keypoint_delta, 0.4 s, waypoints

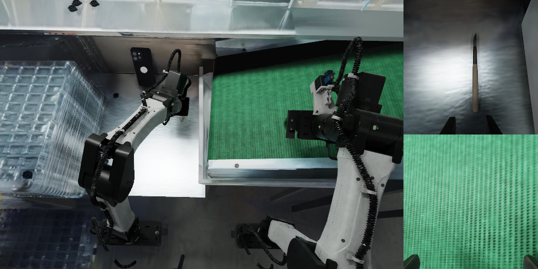R 278 532 262, 1 87 49, 100 1 -3, 94. L -87 745 443, 5 87 49, 99 0 -11, 27. Camera 843, 1 92 40, 100 -1 0

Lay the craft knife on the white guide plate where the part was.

R500500500 L497498492502501497493500498
